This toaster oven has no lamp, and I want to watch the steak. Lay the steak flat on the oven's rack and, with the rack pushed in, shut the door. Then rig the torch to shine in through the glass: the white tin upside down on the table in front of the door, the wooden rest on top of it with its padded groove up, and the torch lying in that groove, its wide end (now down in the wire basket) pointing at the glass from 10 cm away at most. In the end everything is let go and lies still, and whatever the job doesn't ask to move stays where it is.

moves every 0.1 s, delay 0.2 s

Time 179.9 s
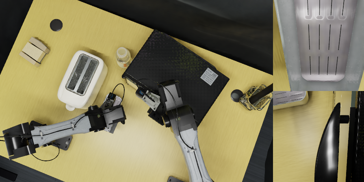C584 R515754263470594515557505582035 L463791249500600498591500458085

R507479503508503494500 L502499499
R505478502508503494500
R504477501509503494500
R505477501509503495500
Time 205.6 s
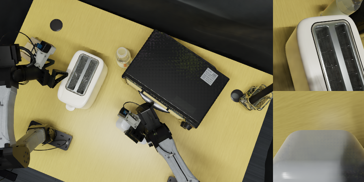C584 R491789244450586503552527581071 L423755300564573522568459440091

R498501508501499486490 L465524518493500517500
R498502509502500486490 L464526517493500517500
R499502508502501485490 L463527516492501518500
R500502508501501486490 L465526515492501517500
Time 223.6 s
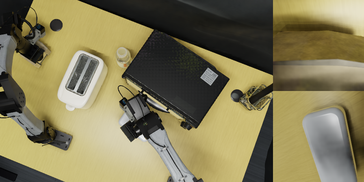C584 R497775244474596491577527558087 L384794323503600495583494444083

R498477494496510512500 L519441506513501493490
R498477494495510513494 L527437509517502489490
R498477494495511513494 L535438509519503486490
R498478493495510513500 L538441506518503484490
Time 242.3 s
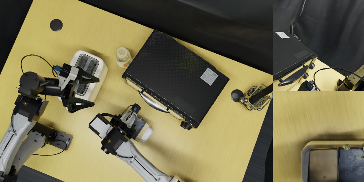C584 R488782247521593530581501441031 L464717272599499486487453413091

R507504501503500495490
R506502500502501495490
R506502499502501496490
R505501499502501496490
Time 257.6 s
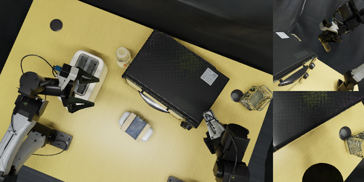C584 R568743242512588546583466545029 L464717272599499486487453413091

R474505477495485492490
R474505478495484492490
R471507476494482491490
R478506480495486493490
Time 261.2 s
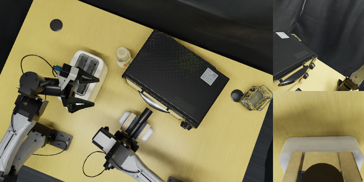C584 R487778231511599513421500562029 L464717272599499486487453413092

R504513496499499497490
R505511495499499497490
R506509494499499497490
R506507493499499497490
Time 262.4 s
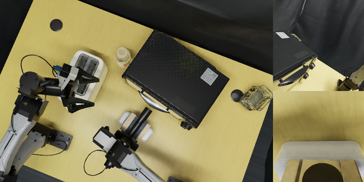C584 R488782231512598513421501561029 L464717272599499486487453413092

R500499497
R499499497
R499498498
R498498498
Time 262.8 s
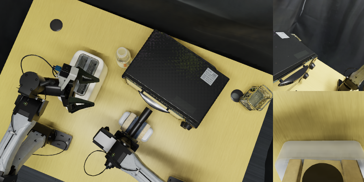C584 R488783231513598514420502560029 L464717272599499486487453413092

R498498499
R498498499
R498498498
R498498499
R499499499
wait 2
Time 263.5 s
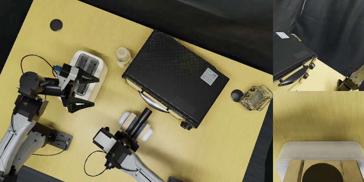C584 R488782231512598513420502560029 L464717272599499486487453413092

hold
hold
R501500501500500500534
R502500501501500500534
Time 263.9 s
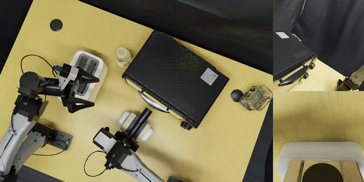C584 R488782230512598513420501561029 L464717272599499486487453413092

R498482500501500501526
R495464498502499501500
R490455500503499502500
R486455504505500504500
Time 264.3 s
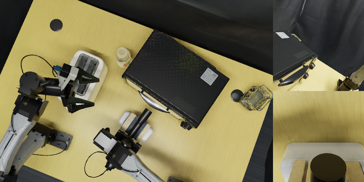C584 R489781229513599511420504560061 L464717272599499486487453413092

R491461504504501502500
R494464503503502501500
R494477505
R494491508
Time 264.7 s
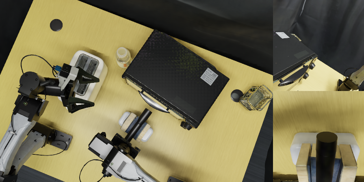C584 R487765226512599512420503560061 L464717272599499486487453413092

R496500507
R497501507
R497501507
R496501507
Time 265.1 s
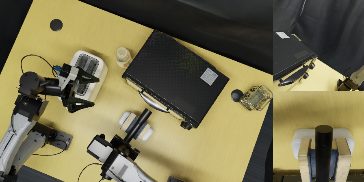C584 R486762226511599513420501560061 L464717272599499486487453413092

R497503507
R499504505
R500504504
R501501503
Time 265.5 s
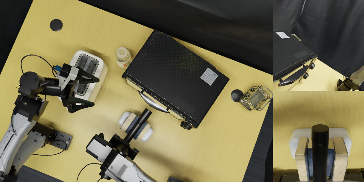C584 R485762227511599513420501560061 L464717272599499486487453413092

R501500503
R501499502
hold
hold
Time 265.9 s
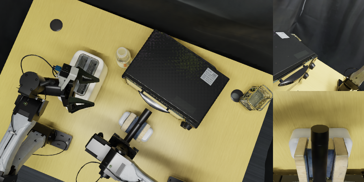C584 R485763227511598513420501560061 L464717272599499486487453413092

hold
hold
hold
hold
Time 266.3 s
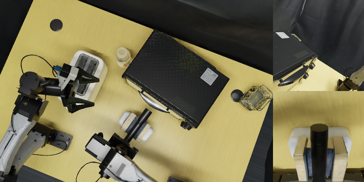C584 R485762228511598514420501560061 L464717272599499486487453413092

hold
hold
hold
hold
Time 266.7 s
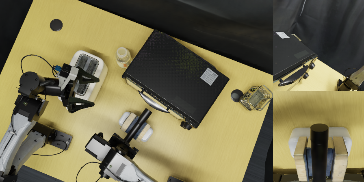C584 R485762228511598514420501560061 L464717272599499486487453413092

hold
hold
hold
hold
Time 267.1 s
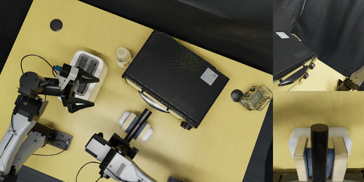C584 R485762228511598514420501560061 L464717272599499486487453413092

done
